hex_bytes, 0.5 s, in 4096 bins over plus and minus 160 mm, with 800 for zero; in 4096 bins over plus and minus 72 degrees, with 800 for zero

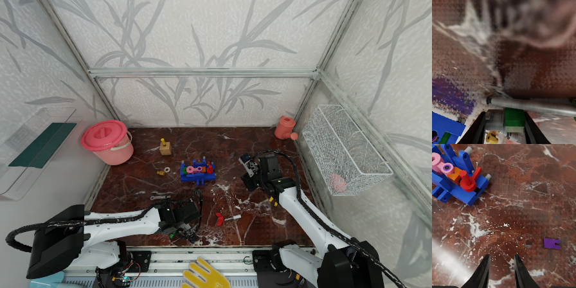R 132 670 361, -39 74 55, 82 0 58, 28. L -163 775 221, -6 91 40, -74 24 -63, 37. Camera 797, 0 77 64, 100 0 0

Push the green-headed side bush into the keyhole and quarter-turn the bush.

80080080080080080084D8285DD6A48C69685D9B86
